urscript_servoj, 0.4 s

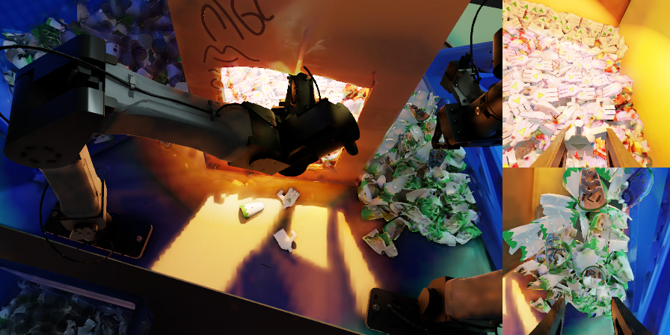R joints 4 89 72 -66 -4 -18, 295 -279 143, 12 7 -99, 37 -93 -3, 45. L joints -65 103 64 -7 -53 -57, 302 -24 157, 90 -5 -43, 8 -96 28, 36. Camera -113 -30 717, 41 12 -90, 27 -96 0
servoj([0.0713, 1.5541, 1.2628, -1.1567, -0.0659, -0.3096]) # right
rq_move(130) # right
servoj([-1.1396, 1.7949, 1.1211, -0.1176, -0.9294, -0.9985]) # left
rq_move(156) # left

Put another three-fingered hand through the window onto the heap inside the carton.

servoj([-1.1127, 1.8703, 1.0440, 0.0187, -0.9518, -0.9050]) # left
rq_move(169) # left
